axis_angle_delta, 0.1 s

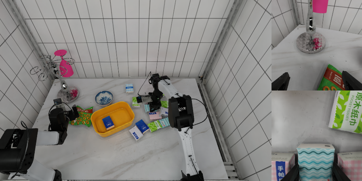R 462 -155 21, -4 25 -97, 99 14 -1, 55. L 399 349 101, 90 23 -36, 26 -96 5, 93. Camera -123 -68 878, 65 1 -76, 0 -100 -1

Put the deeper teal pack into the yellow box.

right position: -0.1 0.0 -0.4; rotation: -0.60 0.09 -0.80 0.6; gripper: 4.6
left position: 0.0 0.0 0.0
